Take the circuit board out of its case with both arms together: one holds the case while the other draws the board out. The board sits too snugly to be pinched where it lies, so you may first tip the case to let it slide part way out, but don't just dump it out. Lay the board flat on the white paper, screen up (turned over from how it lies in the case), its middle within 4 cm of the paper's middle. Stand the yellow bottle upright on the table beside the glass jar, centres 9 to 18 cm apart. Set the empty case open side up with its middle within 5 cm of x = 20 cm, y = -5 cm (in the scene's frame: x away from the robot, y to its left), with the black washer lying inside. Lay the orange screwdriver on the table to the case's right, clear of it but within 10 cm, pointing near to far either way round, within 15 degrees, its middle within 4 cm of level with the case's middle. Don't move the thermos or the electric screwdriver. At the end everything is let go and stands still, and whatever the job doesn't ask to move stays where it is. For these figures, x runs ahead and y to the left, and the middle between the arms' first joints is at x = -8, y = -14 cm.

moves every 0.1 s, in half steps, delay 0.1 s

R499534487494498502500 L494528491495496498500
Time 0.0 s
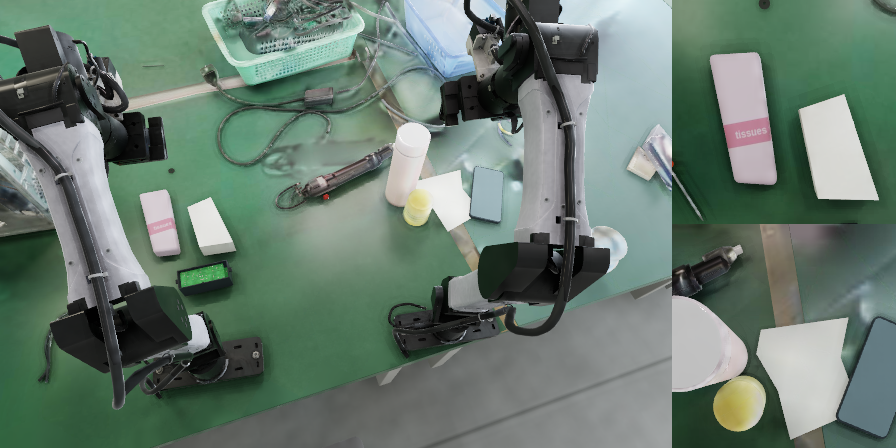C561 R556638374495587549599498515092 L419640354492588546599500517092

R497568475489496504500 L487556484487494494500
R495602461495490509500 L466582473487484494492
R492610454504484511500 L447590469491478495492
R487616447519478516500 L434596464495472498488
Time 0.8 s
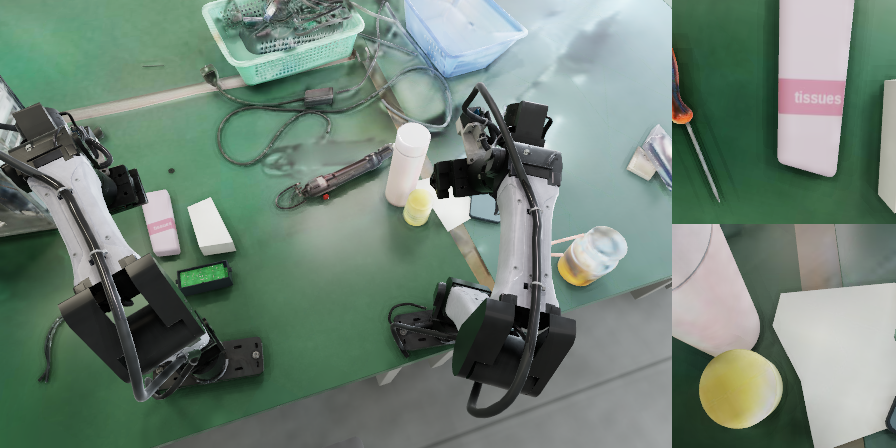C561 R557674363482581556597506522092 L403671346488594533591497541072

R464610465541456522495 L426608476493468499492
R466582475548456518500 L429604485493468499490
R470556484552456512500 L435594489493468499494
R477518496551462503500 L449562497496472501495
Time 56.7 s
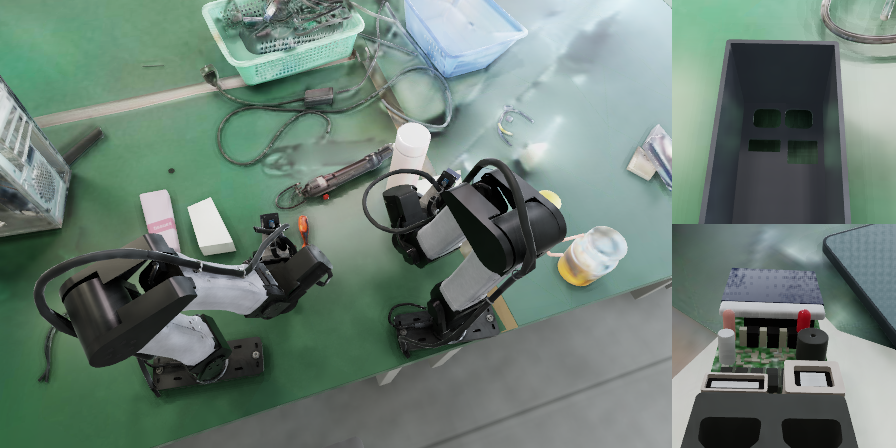C561 R558711375549546574582506443034 L469711346483560578598503520041

R531522470499514481490 L487510499504494500490
R528508472502512484490 L486510497502496506490
R526506473500510485490 L485510495502498506490
R527504470499510486490 L484508493500498506490
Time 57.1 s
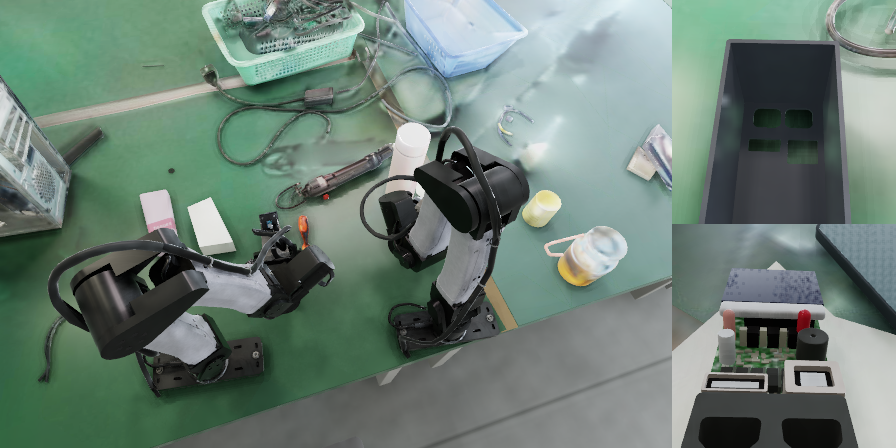C561 R558715376552543574581505441034 L469711347482559579597499524041

R526502468497510486490 L484508493500500506490
R526502468497508486490 L484508493500500506490
R524502469497508486490 L484508493500500506490
R526502468497508486490 L486508493499500507529
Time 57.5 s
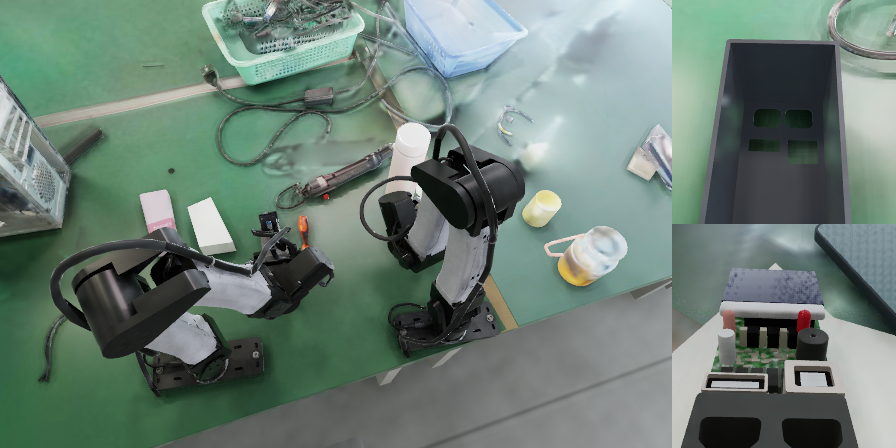C561 R559715376552542574580505441034 L469711347481558579597498524041

R522500474497508488490 L489506494499500507529
R517498483498508490490 L495502498500500504517
R510496492500506494490
R506496498
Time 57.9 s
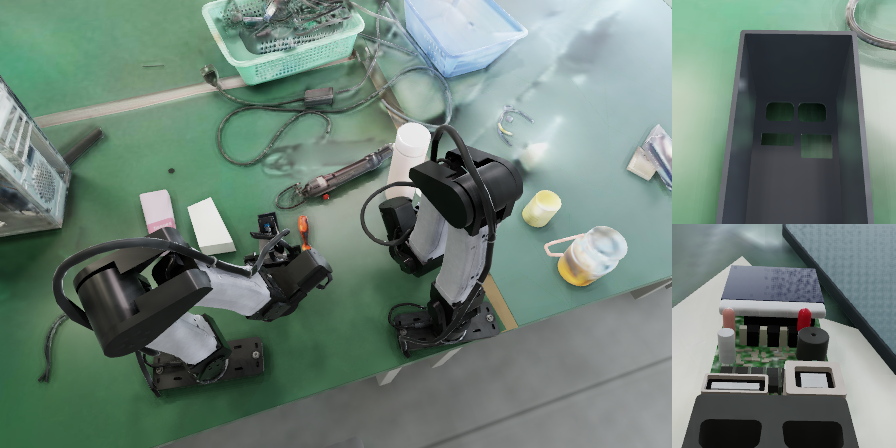C561 R561715372556541571579498439034 L467712346480558579597501524068

R503496501
R499498503503500503523
R499498503503500503523
R498500501501500502514
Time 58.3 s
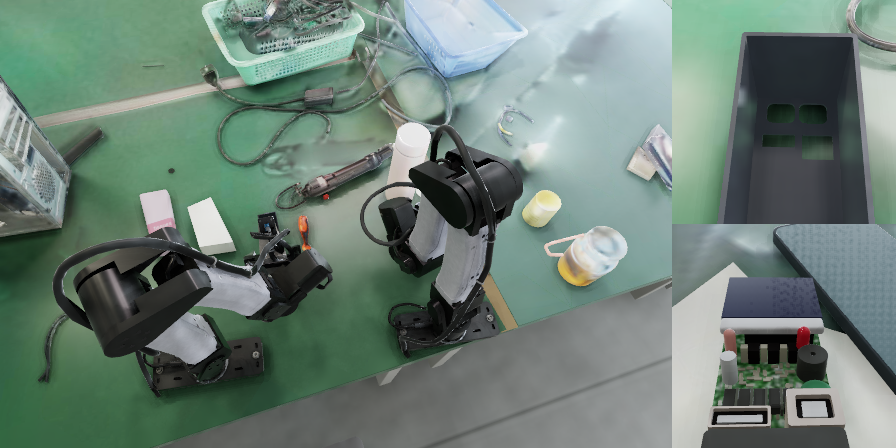C561 R562715372558540571578498438049 L467712346479558579597501524068

hold
hold
hold
hold
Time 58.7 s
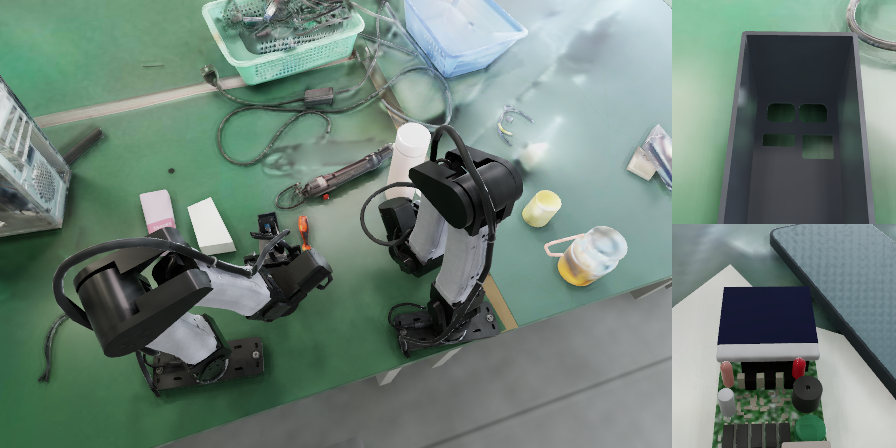C561 R562715372558540571578498437056 L467712346479558579597501524068

hold
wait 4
R497492503503498501500 L508488503501500497500
R496486506503500503500 L515476505502500495500
R497474508505500502500 L522454502505500491500
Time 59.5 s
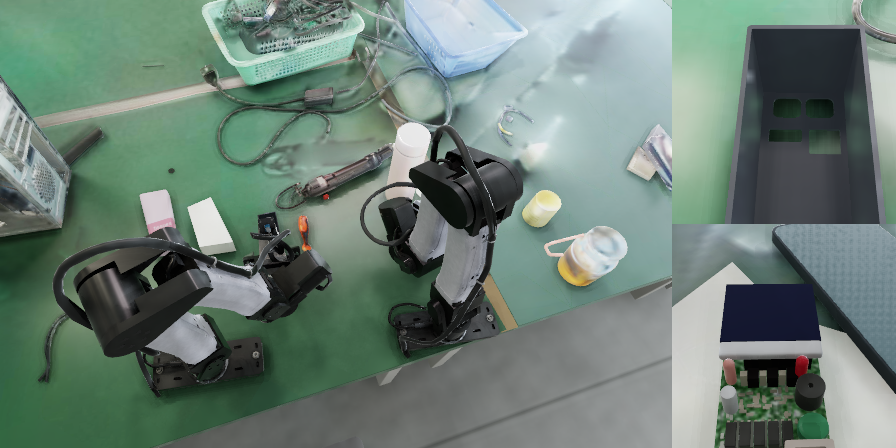C561 R562715372558540571578498437056 L466713345478559578597504524068

R494462511508500503500 L529432502509500486500
R493450514509500505500 L514420509509498484500
R490444517510500504500 L496418517506496483500
R489428522514500507500 L474426538497502488500
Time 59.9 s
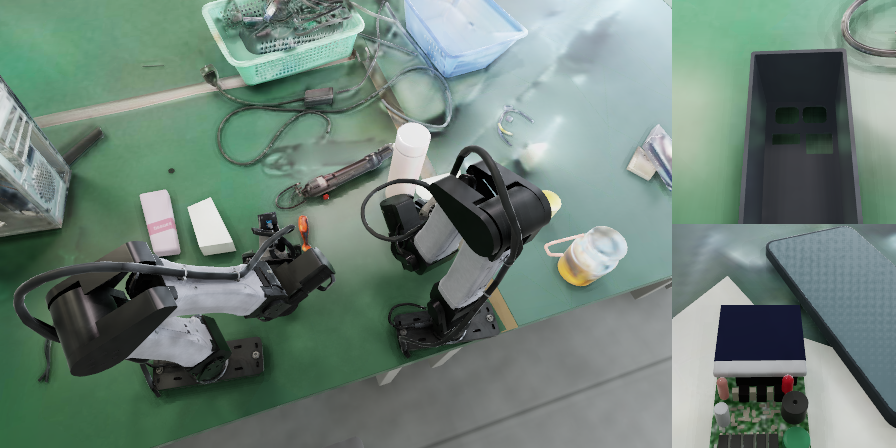C561 R562710371558541571578497438056 L467705344479559578597505523068

R489420522511500506500 L460436557487508494500
R495416515510500504500 L450442576477526501500
R499420509508500503500 L452442586470540506500
R503444503503500501500 L446446601464556508500
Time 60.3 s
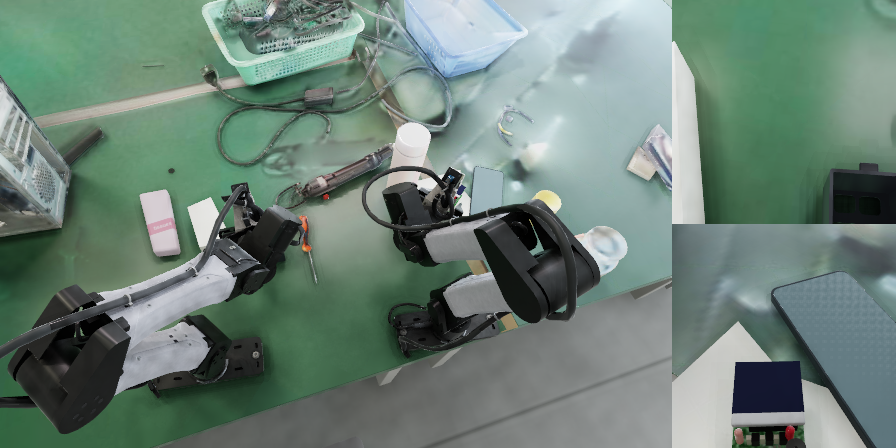C561 R562700371557541571578498438056 L455695353476564573596503528068

R504460505 L442452614460566507500
R501476508 L430470621456572509470
R499482509 L423476625457576504470
R500484511 L417480626460576503486
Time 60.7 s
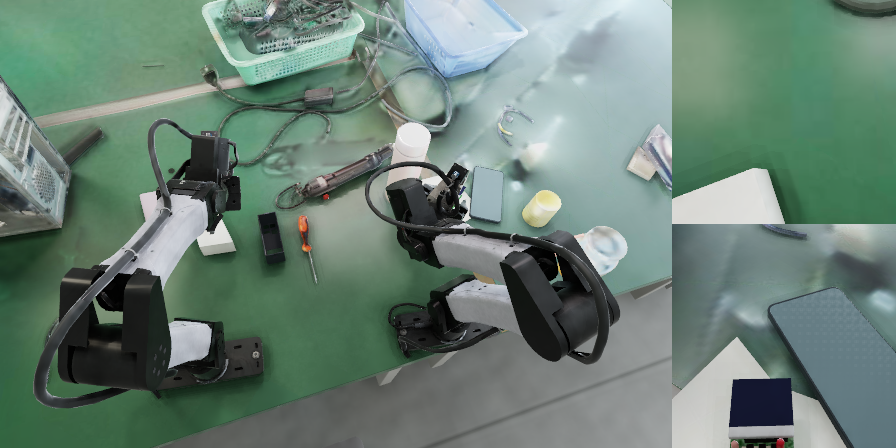C561 R562696370557541572579499438056 L437690370484581556599513510046

R500484511 L411484624464572501500
R500484511 L412490615468568502500
R500484511 L410496609471562503500
R499486509 L416506592474554504500
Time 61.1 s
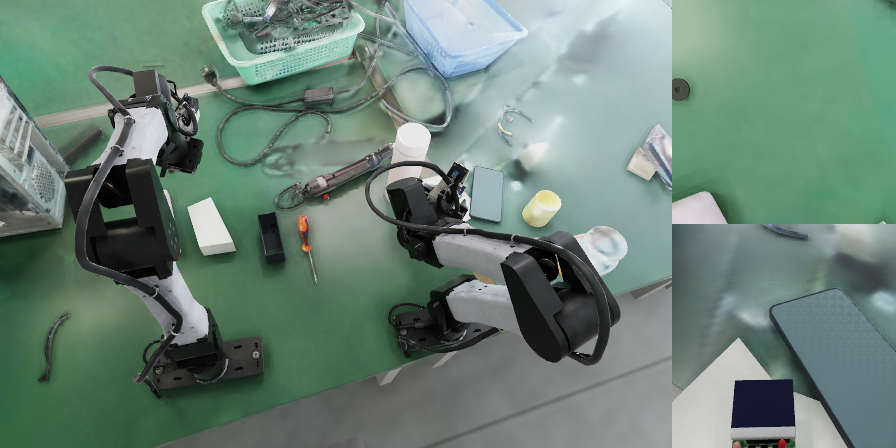C561 R562695370556541572579500438056 L419691387495595531597512478039

R500492506 L420516579475548503500
R501496502 L434534550474538500500
L439548531475532497500
L455546511481522497500
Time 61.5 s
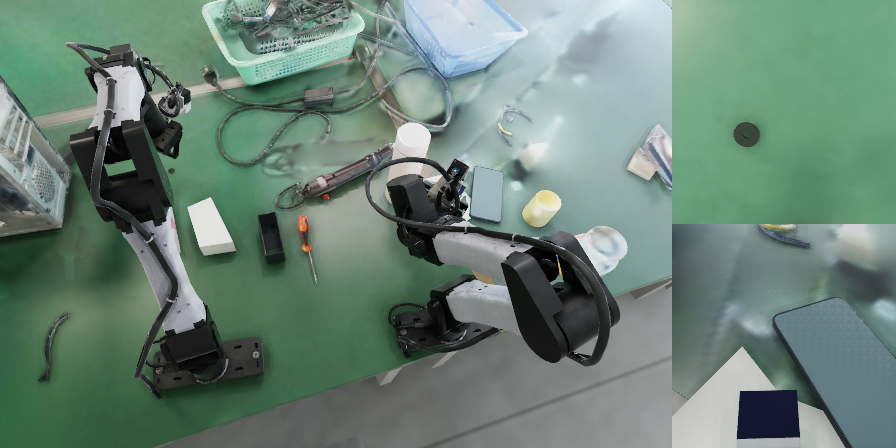C561 R562694371557540572579500438056 L407697397500600510589504455039

L465538505488514496500
L480516504497508497500
L488502509
L491496510
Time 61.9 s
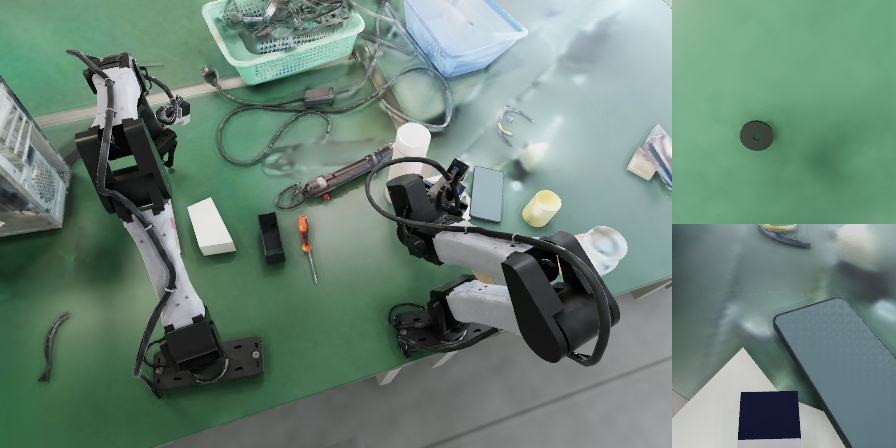C561 R562694371557540572579500438056 L403703396501600500585499448039

L493496509506498498500
L493496509505498496500
L492496507505498496500
L492498507
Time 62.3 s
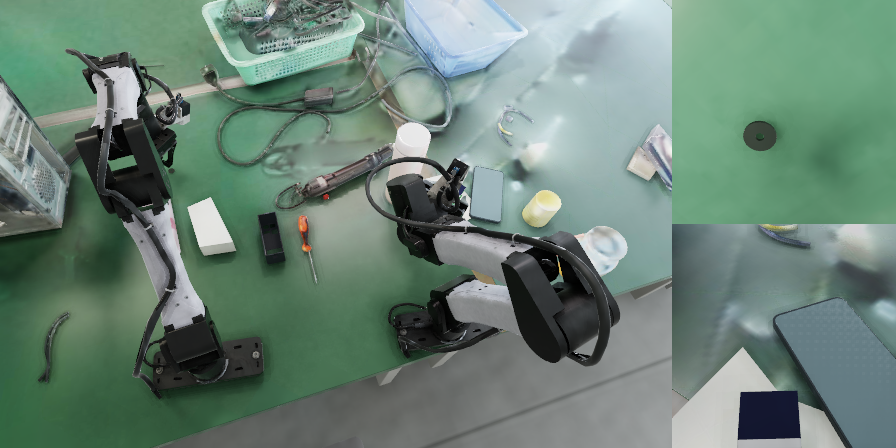C561 R562694371557540572579500438056 L403703397501600500585500447039

L497502503
L503502503
L506502504
L505500502
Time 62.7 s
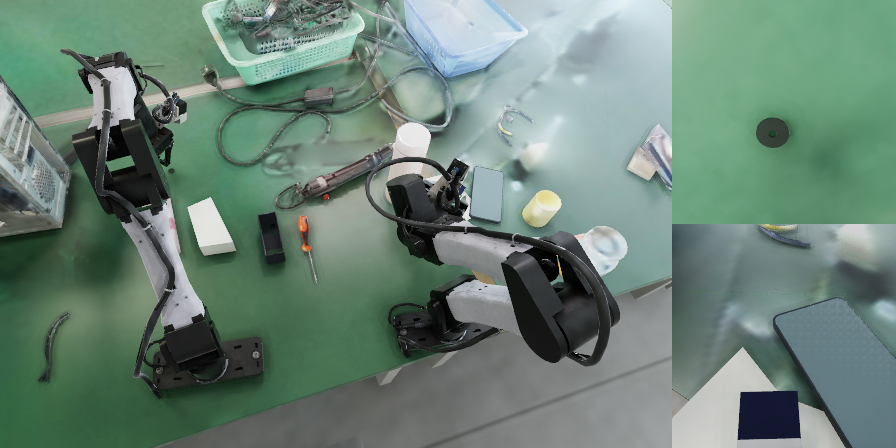C561 R562694371557540572579500438056 L402703397502600501585499448039

hold
hold
hold
hold
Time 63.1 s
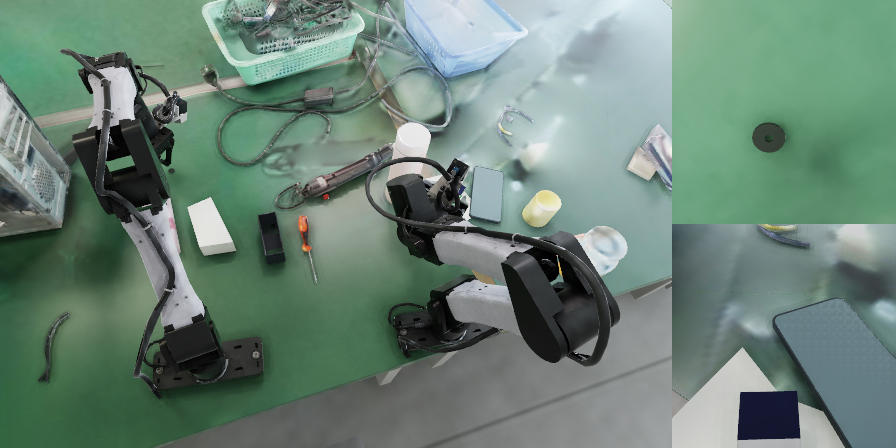C561 R562694371557540572579500438056 L402703397503600502585498448039

L501508504
L500514506
L502532510498500501500
L505546513
L506556510496500500500
L507556506
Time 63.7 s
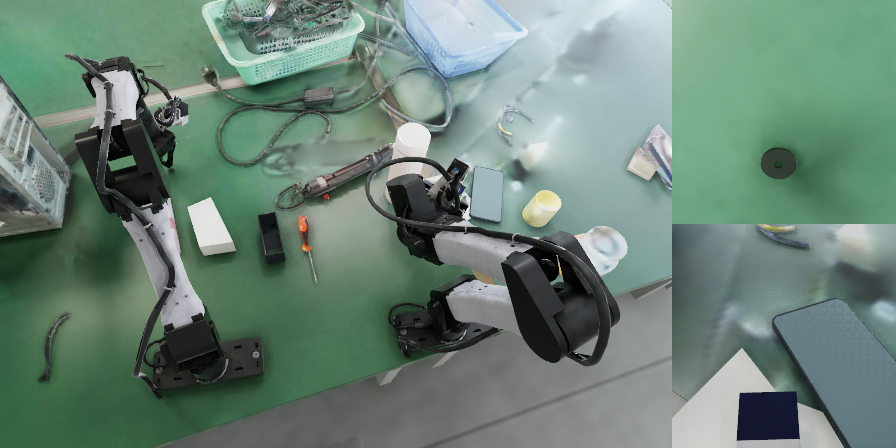C561 R562694371557540572579500438056 L401707399503600502585499448039

L507550501
L508542499498498501500
L509532496
L510526492
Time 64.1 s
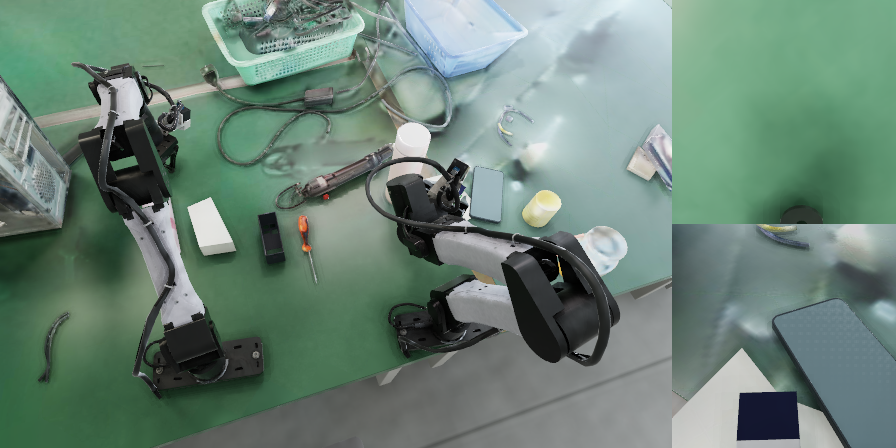C561 R562694371557540572579500438056 L401713401502600503585500448039

L510518494
L510516494
L510516494
L510514494
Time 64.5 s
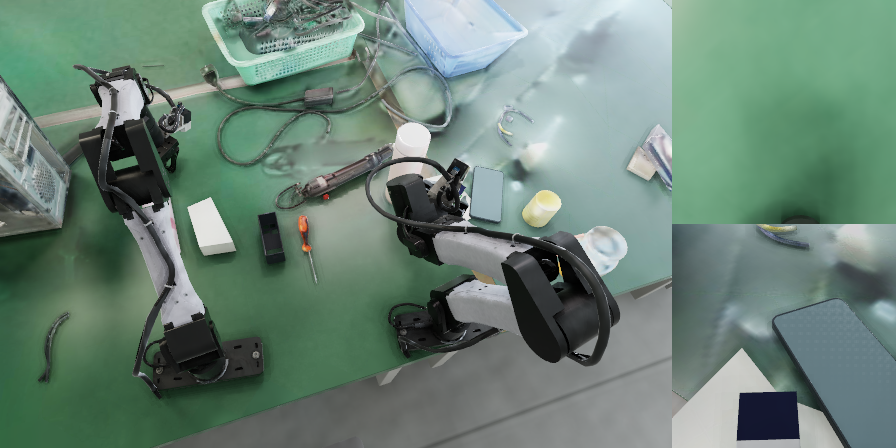C561 R562694371557540572579500438056 L401714401502600503585499448039

L510514494
L508512493
L505510491
L500506496
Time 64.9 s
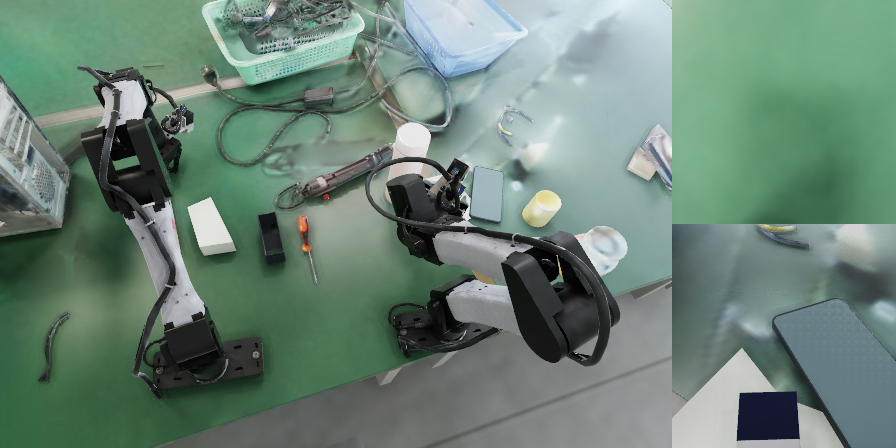C561 R562694371557540572579500438056 L402716400503600502586498448039

hold
hold
hold
L499504498
L500508496
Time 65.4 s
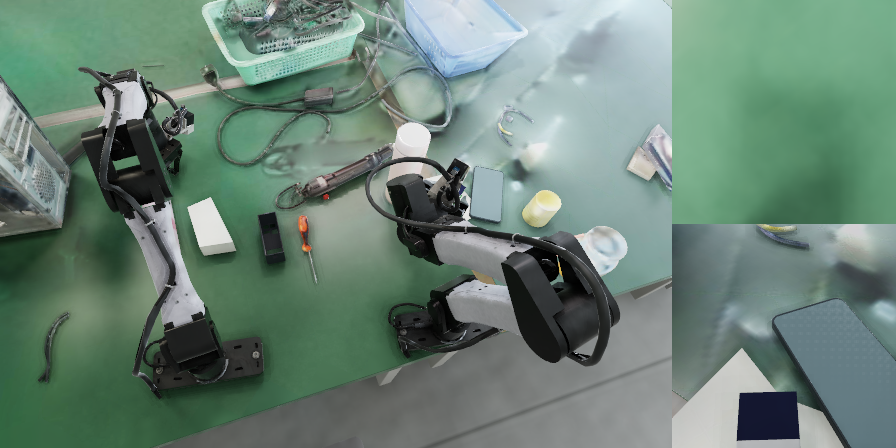C561 R562694371557540572579500438056 L402716400503600501586498449039

L500514496
L501514497
L500512500
L500516500
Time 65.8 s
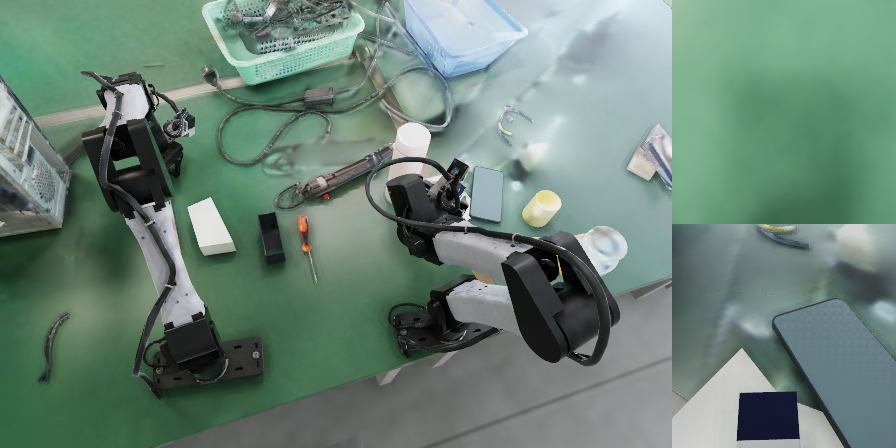C561 R562694371557540572579500438056 L402718400502600501586498449039

L500516500
L500518500
L500518500
L500518500
L500518500
L500518500
L500518500502502499495
L500518500502502499495
L500518500499502498495
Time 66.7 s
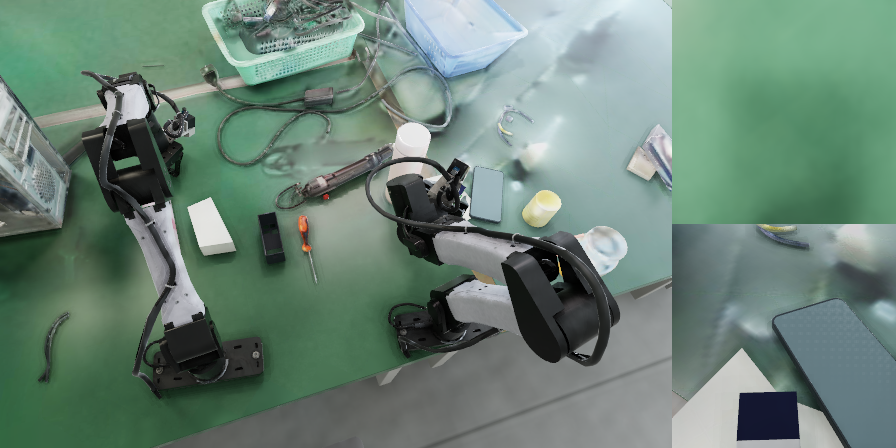C561 R562694371557540572579500438056 L402718400502600501586499449036

L499518498497502499495
L497518499499502498495
L496518500500502500495
L496518500498502501495
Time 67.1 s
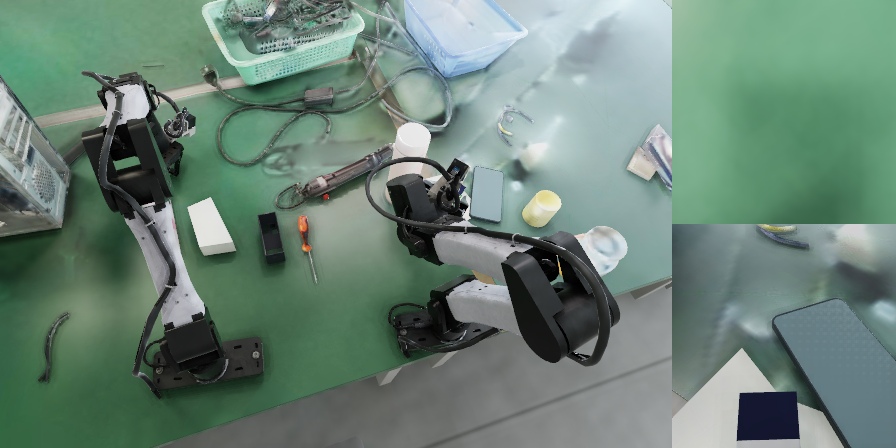C561 R562694371557540572579500438056 L403718400503600502586499449029

L497518497498502501495
L497518497497502499495
L497518497497502499495
L497518497497502499495
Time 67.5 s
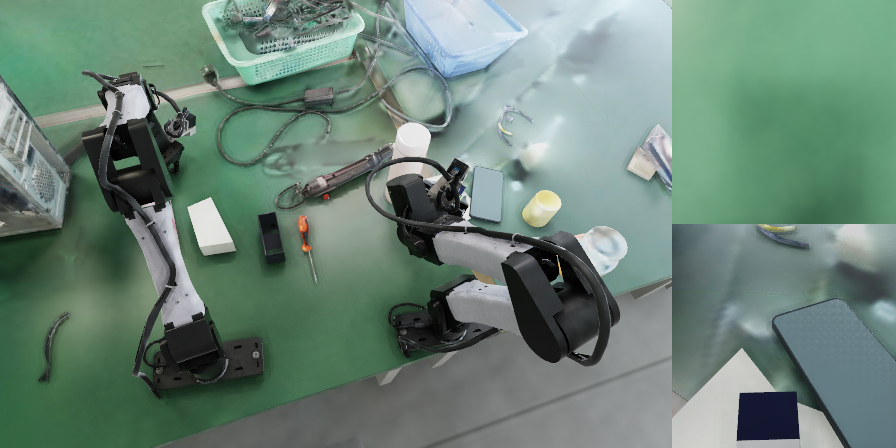C561 R562694371557540572579500438056 L403718400503600503586499449022

L497518497497502499495
L496518495497502499495
L496518495496500500495
L498518494496500500495
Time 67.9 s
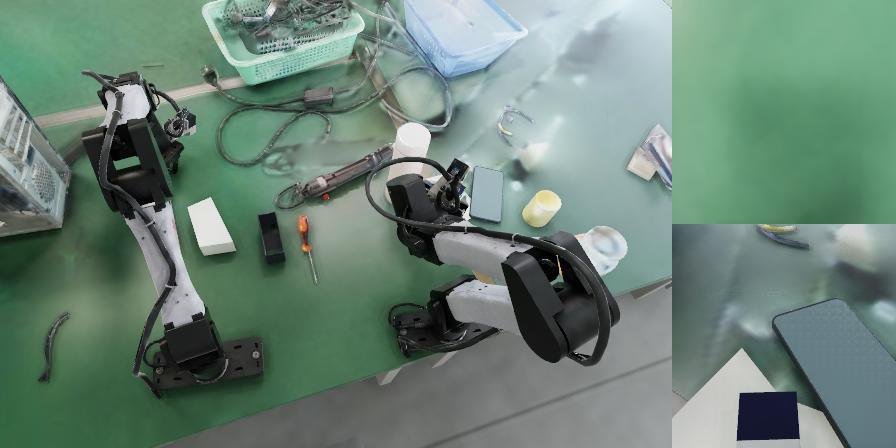C561 R562694371557540572579500438056 L403718401503600503586499449016

L498518494496502500495
L496518495
L496518495
L496518495496500500508
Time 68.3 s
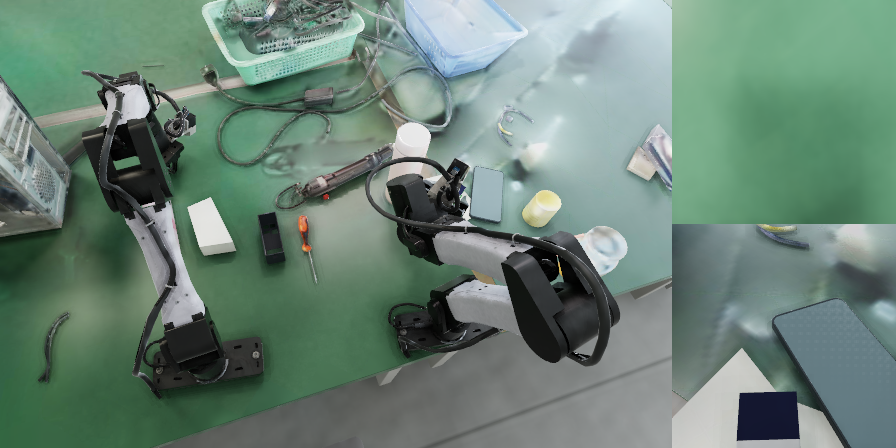C561 R562694371557540572579500438056 L403718401503600503586499449014

L498518494
L498518494
L496518495
L496518495
L496518495
L496518495
L496518495
L496508495498502501500
L497500497
L507476484496502500500
L515454473493504499500
L542430443490512497500
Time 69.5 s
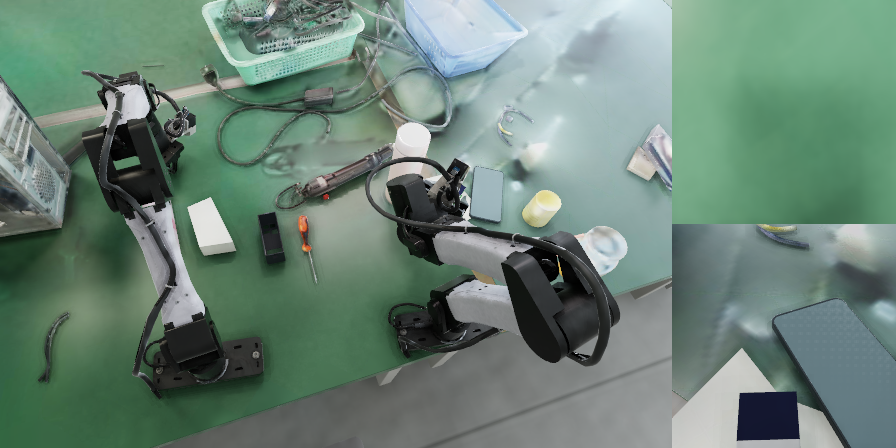C561 R562694371557540572579500438056 L403718400503600502586498449014

L567406420492522497500
L592388412500536500500
L601378419512546502500
L606388421516552502500
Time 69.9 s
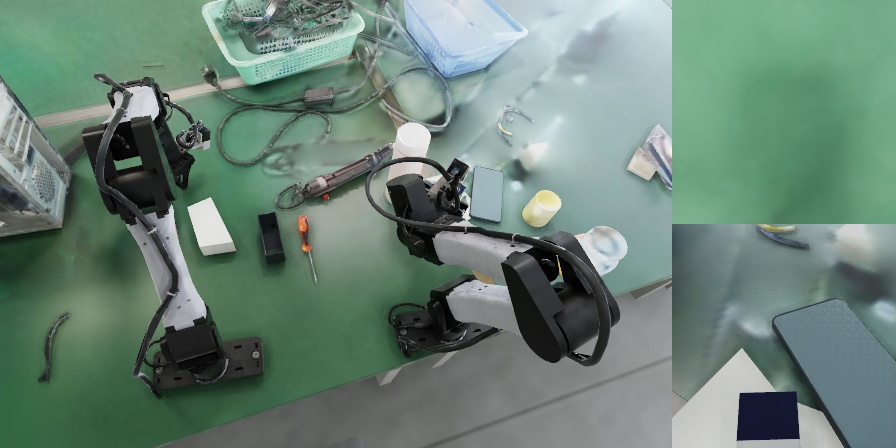C561 R562694371557540572579500438056 L415711385506599490580489441014

L606406421517554500500
L607424418517556500500
L609436416514556499500
L613444416514556499500
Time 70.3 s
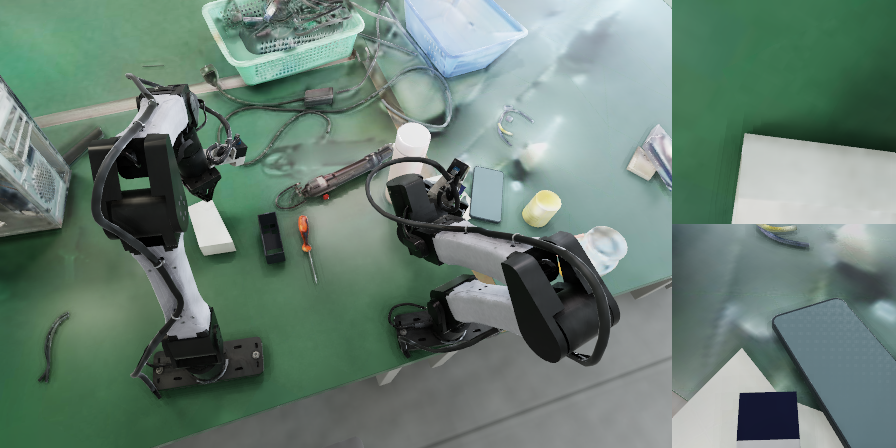C561 R562694371557540572579500438056 L434701369504600491560491420014

L613450416514554499500
L606458426514548499500
L597464436516540498500
L570470459516526496500
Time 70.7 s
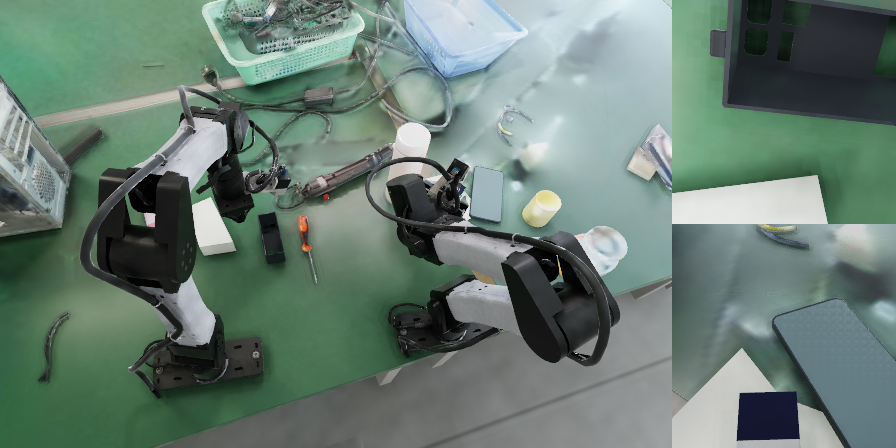C561 R562694371557540572579500438056 L454696355502600493533492406014

L550472474514514497500
L525474492514504497500
L510476498511500496500
L503476501509498496500
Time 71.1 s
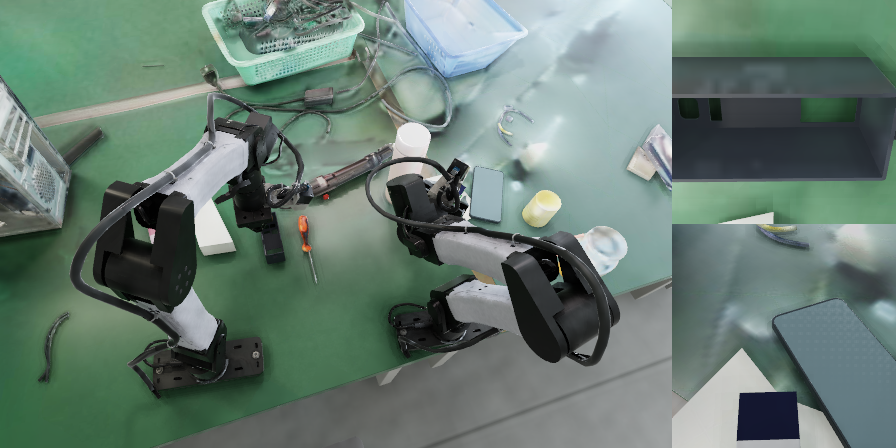C561 R562694371557540572579500438056 L462696350501600495523495403014

L501476502509498496500
L501476502509498496500
L503476501509498496500
L502480499507498497500
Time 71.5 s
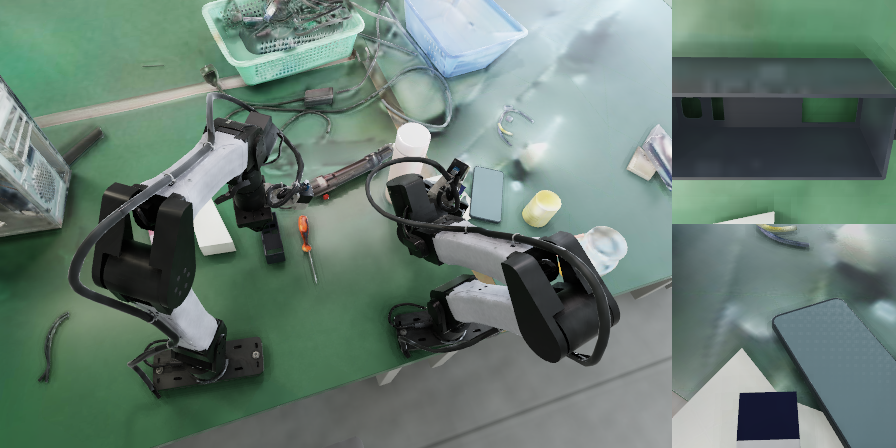C561 R562694371557540572579500438056 L462695350502600497524496403014

L502488499
L501496497
hold
hold
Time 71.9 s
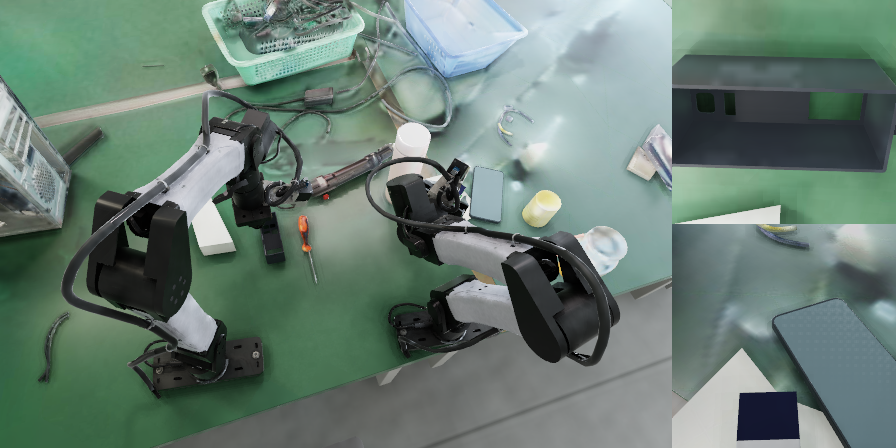C561 R562694371557540572579500438056 L462693351503600499524499403014

L502504499
L505508502
L512518504499502503500
L516530509497502503500
L516544509494502507500
L513556506492502507500
L510560503492500507500
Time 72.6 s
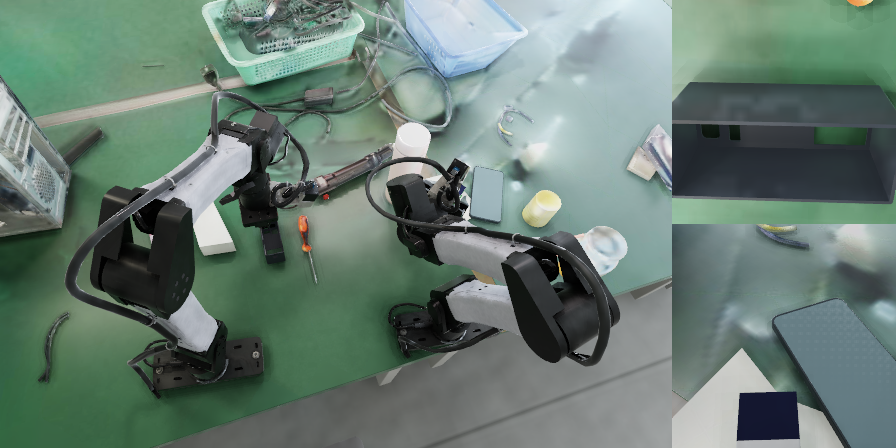C561 R562694371557540572579500438056 L465696352503600501523500403014

L504556500494500507500
L500550500494500507500
L497548499494500507500
L496544501496500506500
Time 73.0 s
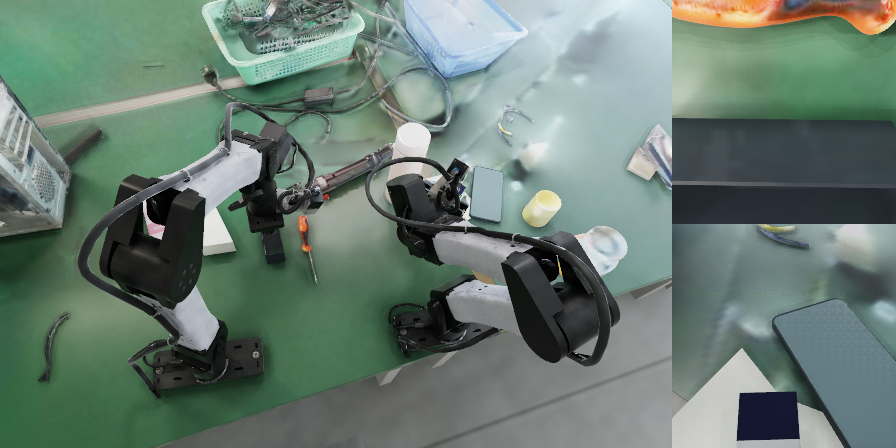C561 R562694371557540572579500438056 L466702352501600500522499403014

L496542500495500504500
L496538500495500504500
L498536501495500504500
L498532501
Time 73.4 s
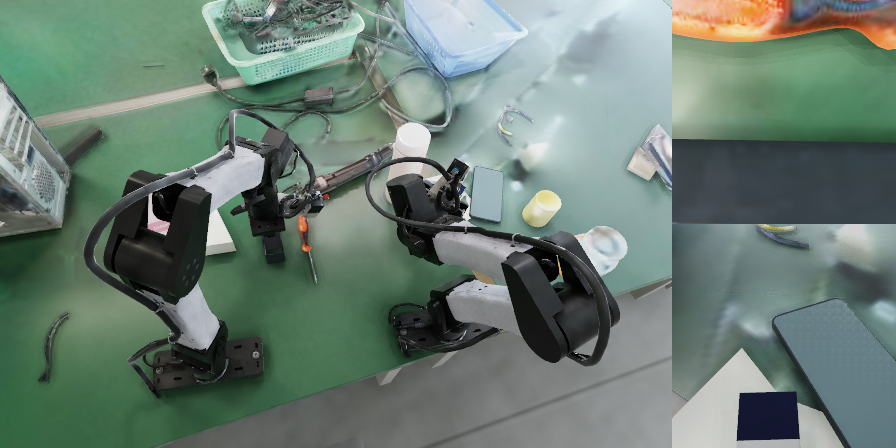C561 R562694371557540572579500438056 L467706353501600500523500403014

L496528501
L496522500
L496520500
L496518500
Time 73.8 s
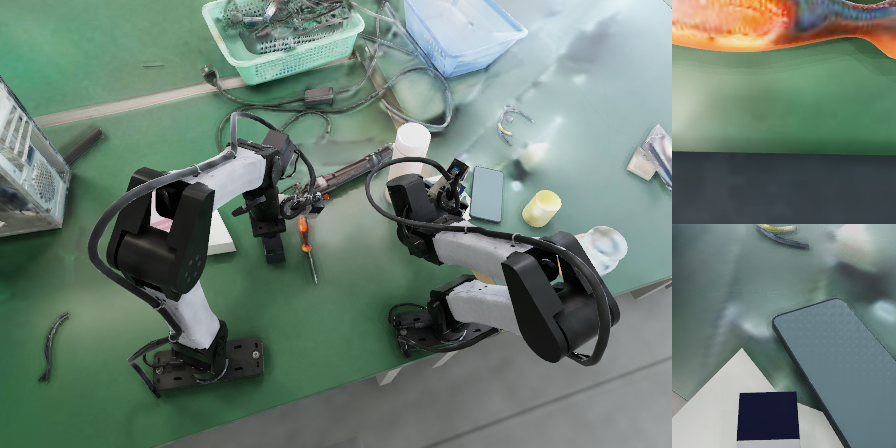C561 R562694371557540572579500438056 L467708353501600500523500403014

L496518500
L496518500
L497514499
L498508501499500503514
L498504501500500500510
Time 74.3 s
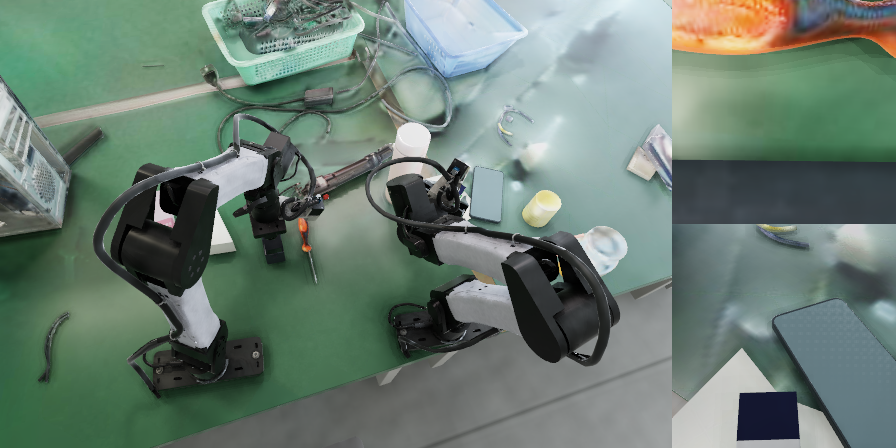C561 R562694371557540572579500438056 L466710353500600498523498403017

hold
hold
hold
hold
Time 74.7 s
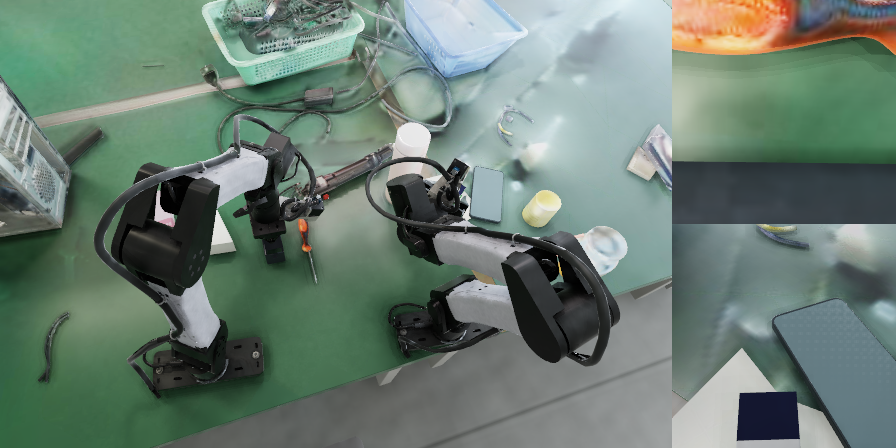C561 R562694371557540572579500438056 L466710353499600498523499403025

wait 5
L503494503
L504488505502500499500
L506476509
L504464511506500498500
L507444519509500494500
L510426524512500493500
L510400524516500485500
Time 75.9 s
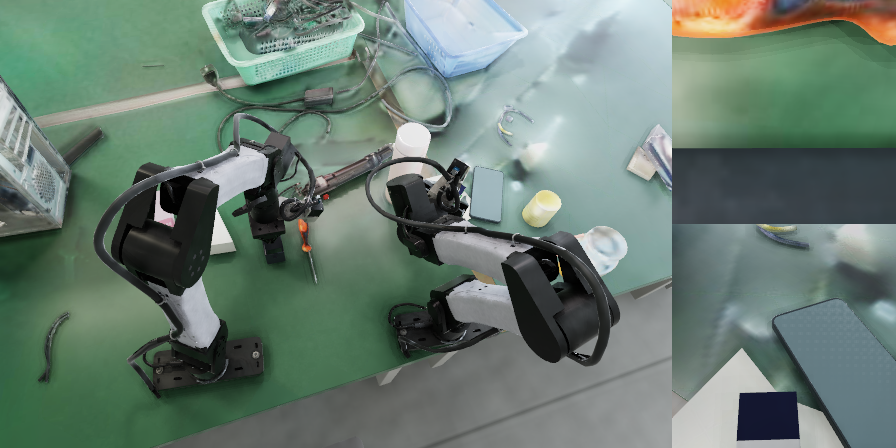C561 R562694371557540572579500438056 L466708352498600496523496403025

L509380522519500477500
L502366516522502468500
L497360510520502460500
L497370497518504458500
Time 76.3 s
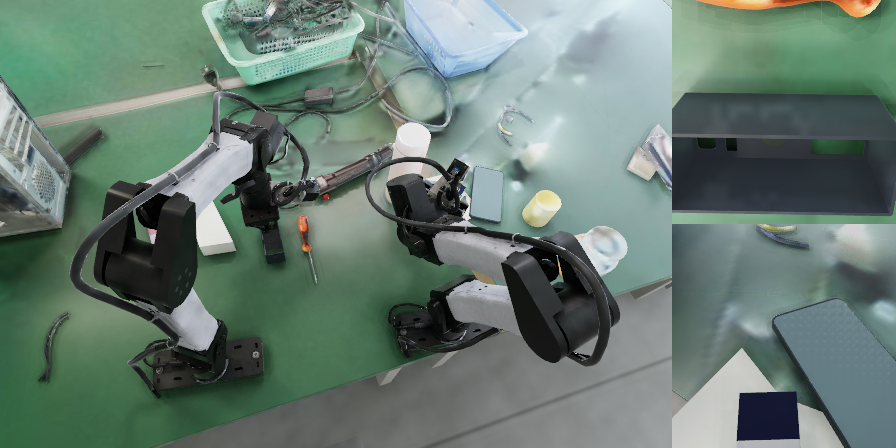C561 R562694371557540572579500438056 L465693352507600499524498403025

L499382492516506459500
L503410490513506467500
L504430494512506471500
L508452499512506480500
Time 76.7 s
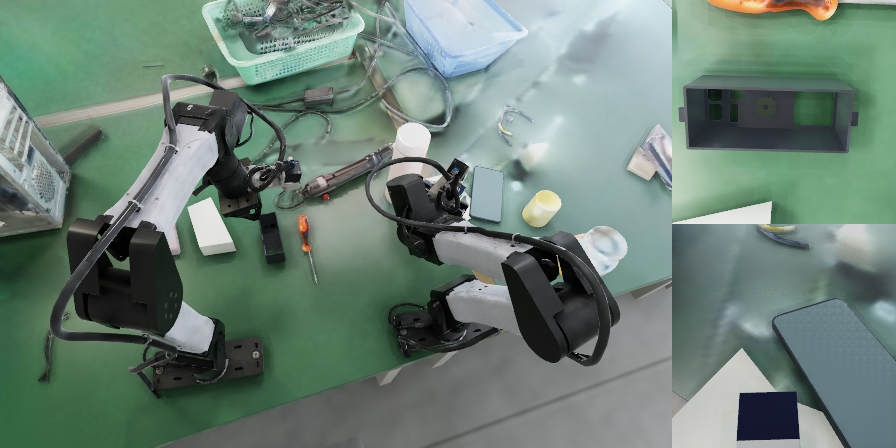C561 R562694371557540572579500438056 L462680350523597502525496403025

L508460503510506487500
L509466505512504491500
L505466507510502494500
L504468505510500494500
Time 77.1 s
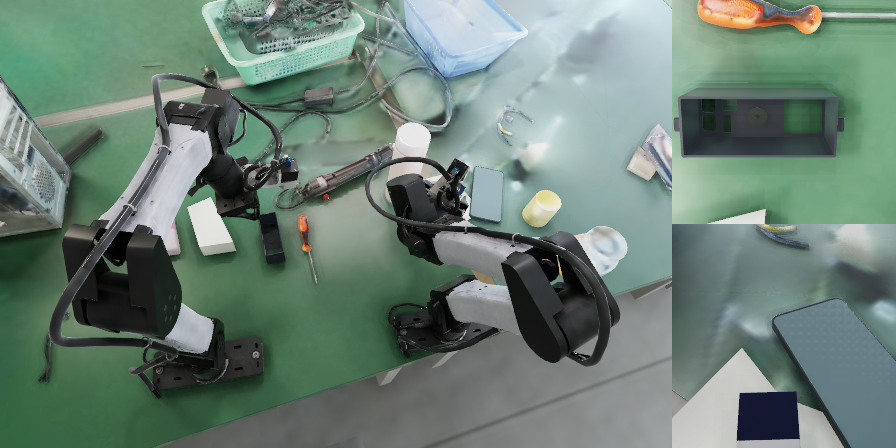C561 R562694371557540572579500438056 L463678349528596502522495403025

L503468507510500494500
L502474506509500494500
L501484504
L502494499
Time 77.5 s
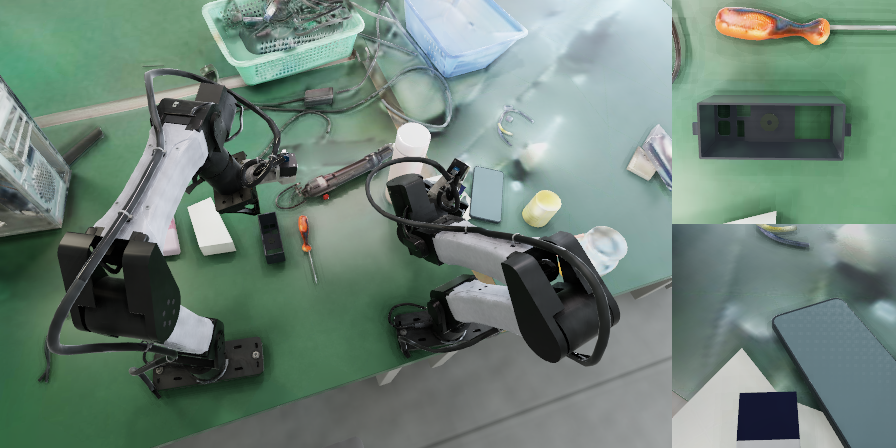C561 R562694371557540572579500438056 L463675350530595506522499403025

hold
hold
hold
hold
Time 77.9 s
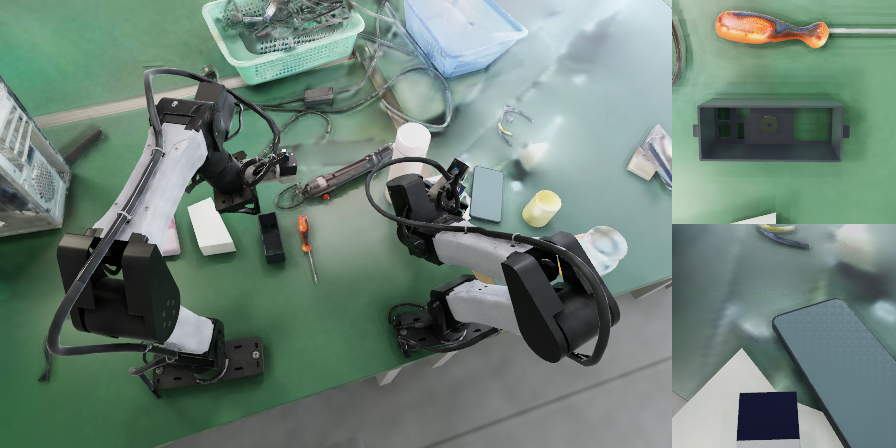C561 R562694371557540572579500438056 L463674350530595506522499402025

hold
hold
hold
hold
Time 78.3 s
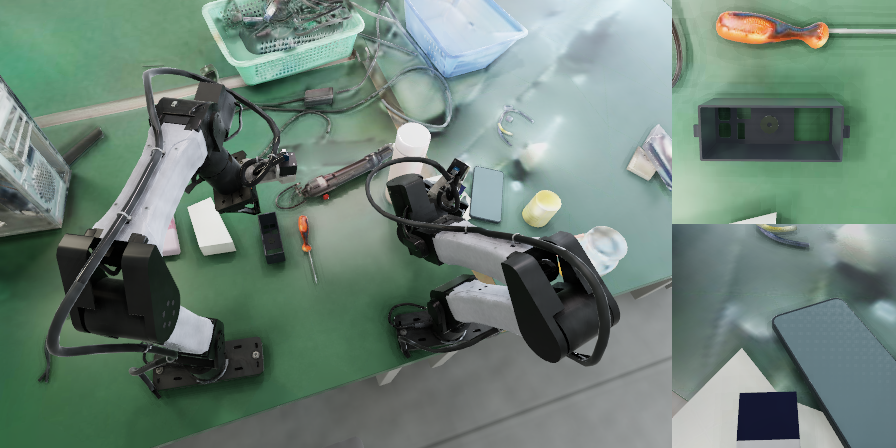C561 R562694371557540572579500438056 L463674350530595506522499402025

hold
hold
hold
hold
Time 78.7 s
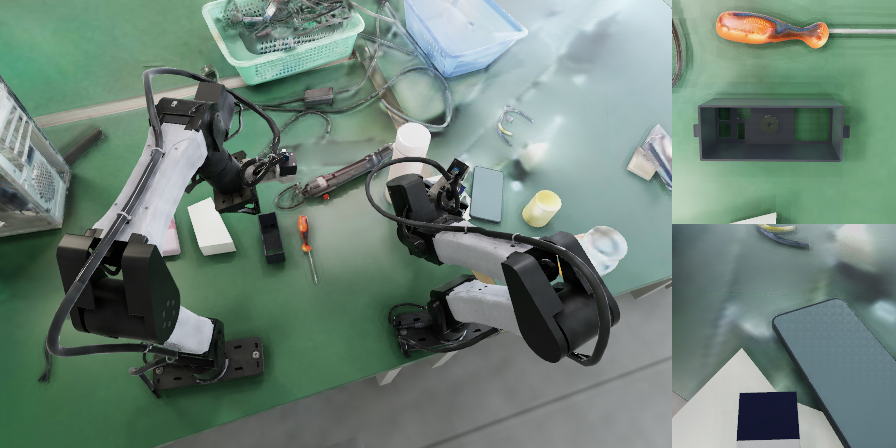C561 R562694371557540572579500438056 L463674350530595506522499402025

hold
hold
hold
hold
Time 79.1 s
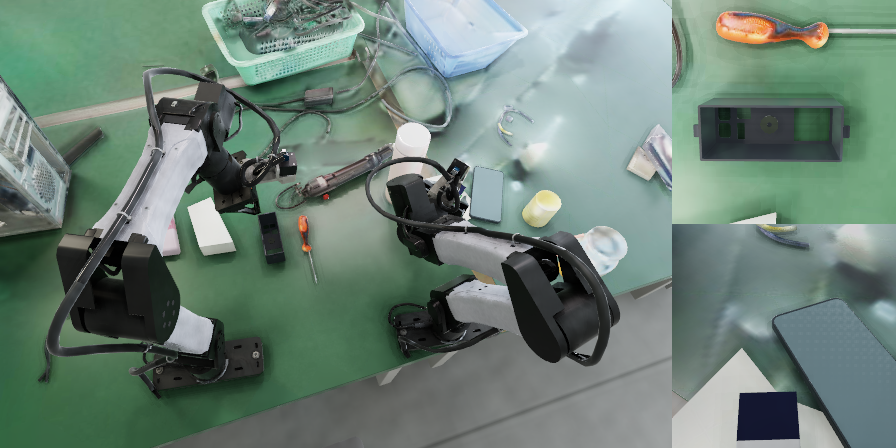C561 R562694371557540572579500438056 L463674350530595506522499402025

done
